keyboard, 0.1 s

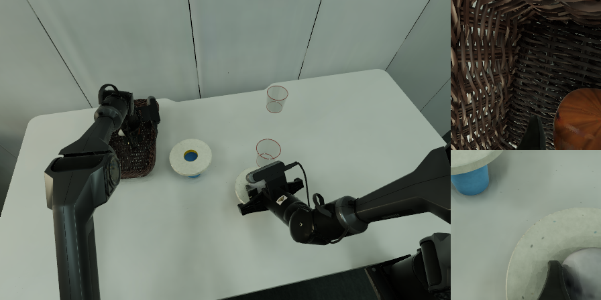R 85 607 302, -32 64 70, 91 -1 42, 46. L -301 661 534, -18 91 36, 26 40 -88, 75. Camera 711, 0 83 56, 100 0 0

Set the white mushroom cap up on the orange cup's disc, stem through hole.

R> x10
